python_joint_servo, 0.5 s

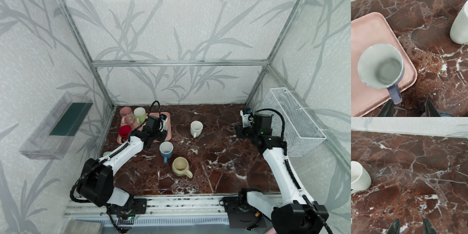R joints -3 62 58 -35 -7 -6, 332 -304 243, 77 7 -64, 10 -100 0, 23. L joints -26 84 59 -22 -1 0, 362 123 158, 61 -31 -73, -45 -89 0, 33. Camera -128 51 889, 64 -1 -77, -2 -100 0
right.servo_j([-0.057, 1.081, 1.021, -0.617, -0.116, -0.105])
right.gripper.move(0.023)
left.servo_j([-0.451, 1.458, 1.034, -0.381, -0.024, -0.004])
left.gripper.move(0.033)

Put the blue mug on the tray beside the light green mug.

right.gripper.move(0.024)
left.servo_j([-0.751, 1.251, 0.853, -0.398, -0.111, -0.138])
left.gripper.move(0.034)
